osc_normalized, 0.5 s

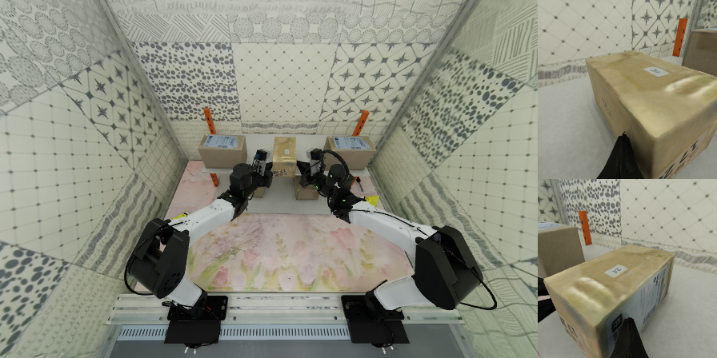R 442 -62 293, 82 57 -6, 57 -82 0, 0. L 454 47 276, 82 -56 -10, -57 -82 0, 0. Camera -36 57 783, 63 0 -77, 0 -100 0

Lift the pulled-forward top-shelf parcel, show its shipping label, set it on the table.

[0.182, -0.082, 0.029, -0.004, 0.006, -0.012, 1.00, 0.180, 0.070, 0.033, 0.003, 0.004, -0.001, 1.00]
